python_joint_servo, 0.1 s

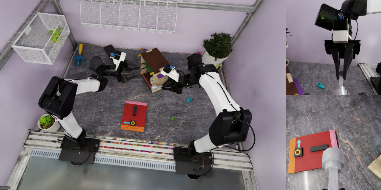R joints 13 88 77 -63 -49 -56, 286 -114 222, 4 77 -64, 97 -18 -15, 10. L joints -18 98 50 67 72 -23, 317 33 285, -2 -99 11, -99 3 10, 47. Camera -160 -30 888, 50 3 -87, 10 -100 2
right.servo_j([0.220, 1.531, 1.350, -1.097, -0.847, -0.981])
right.gripper.move(0.010)
left.servo_j([-0.313, 1.707, 0.871, 1.166, 1.259, -0.410])
left.gripper.move(0.047)

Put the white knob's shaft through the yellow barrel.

right.servo_j([0.215, 1.573, 1.442, -1.062, -1.022, -0.978])
right.gripper.move(0.000)
